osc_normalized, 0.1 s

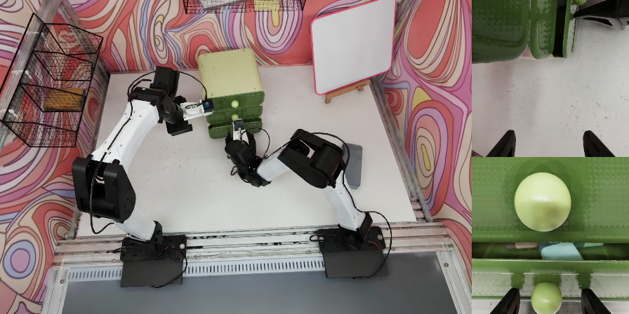R 387 29 39, 94 12 -32, 12 -99 0, 52. L 360 194 175, 38 -19 -90, -92 -18 -35, 59. Camera -188 39 933, 47 0 -88, -4 -100 -2

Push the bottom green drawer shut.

[0.014, 0.001, 0.000, 0.005, -0.004, 0.001, -0.08, 0.008, 0.016, 0.010, 0.000, 0.000, 0.000, -0.24]
